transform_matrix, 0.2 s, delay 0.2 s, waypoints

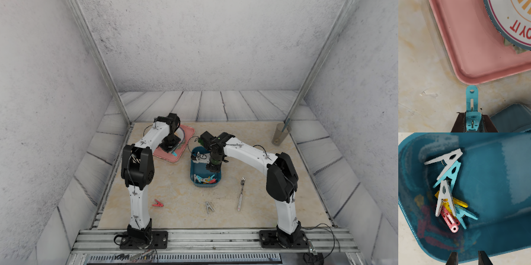R 294 -3 119, 8 11 -99, 97 -25 5, 20. L 412 215 116, 11 4 -99, 78 -62 7, 11. Camera -139 59 879, 67 0 -74, 0 -100 -1
right matrix: 0.246 0.966 0.081 0.294 0.961 -0.254 0.107 -0.003 0.124 0.052 -0.991 0.119; gripper: 0.020
left matrix: 0.616 0.779 0.114 0.412 0.781 -0.623 0.036 0.215 0.099 0.067 -0.993 0.116; gripper: 0.011

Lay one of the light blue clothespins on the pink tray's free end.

right matrix: 0.146 0.989 0.021 0.285 0.987 -0.147 0.064 0.009 0.067 0.011 -0.998 0.069; gripper: 0.019
left matrix: 0.663 0.731 0.163 0.455 0.733 -0.678 0.057 0.278 0.152 0.081 -0.985 0.111; gripper: 0.008
